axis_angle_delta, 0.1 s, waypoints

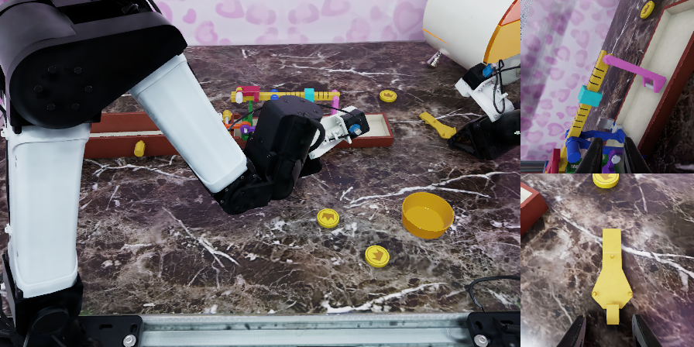R 371 -311 16, 60 39 -70, 55 -84 1, 38. L 330 -12 86, 92 -26 -29, -37 -39 -84, 20. Camera -219 45 540, 70 1 -72, 0 -100 -2

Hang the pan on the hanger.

right position: 0.6 0.0 -0.2; rotation: 0.05 -0.97 0.24 1.0; gripper: 3.6
left position: 0.0 0.0 0.1; rotation: -0.70 0.70 0.15 0.2; gripper: 2.0
